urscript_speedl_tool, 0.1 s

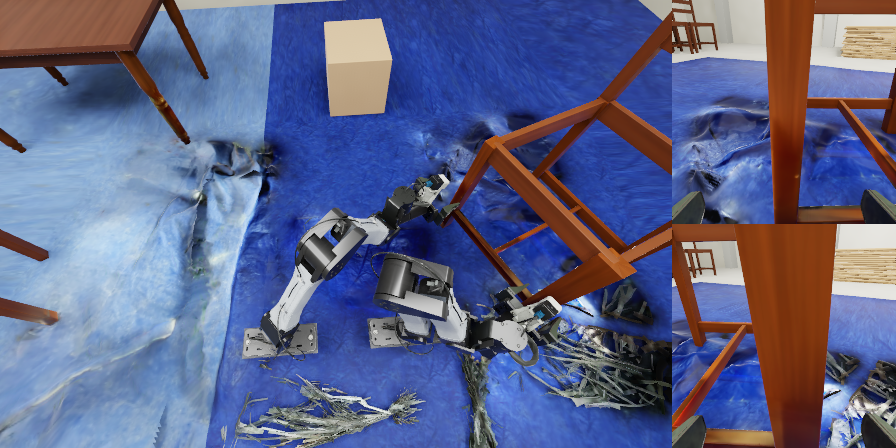R 475 707 171, 86 1 51, 51 1 -86, 91. L 312 711 495, 90 2 43, 43 -1 -90, 92. Camera 957, -2 87 49, 100 2 0

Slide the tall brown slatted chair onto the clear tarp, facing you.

speedl(in_tool([0.003, 0.009, 0.113, -0.19, 0.02, -0.02]), a=5) # right
rq_move(0) # right
speedl(in_tool([-0.016, 0.002, 0.136, 0.00, 0.00, 0.00]), a=5) # left
rq_move(0) # left
